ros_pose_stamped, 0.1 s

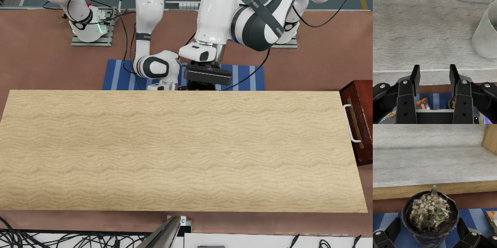R 576 -89 45, 87 -12 -49, -13 -99 1, 86. L 631 50 381, 71 -15 -69, -7 -99 15, 43. Camera 880 27 1034, -32 -1 -95, -1 100 -1
right_pose: {position: {x: 0.5760, y: -0.0889, z: 0.0445}, orientation: {x: 0.860, y: -0.054, z: 0.506, w: 0.036}}
right_gripper: {position: 0.0860}
left_pose: {position: {x: 0.6314, y: 0.0501, z: 0.3810}, orientation: {x: 0.918, y: -0.001, z: 0.387, w: 0.083}}
left_gripper: {position: 0.0428}

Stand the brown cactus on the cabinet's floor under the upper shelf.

right_pose: {position: {x: 0.5791, y: -0.0909, z: 0.0400}, orientation: {x: 0.860, y: -0.057, z: 0.506, w: 0.037}}
right_gripper: {position: 0.0461}
left_pose: {position: {x: 0.5883, y: 0.1461, z: 0.3737}, orientation: {x: 0.909, y: 0.086, z: 0.407, w: 0.013}}
left_gripper: {position: 0.0483}
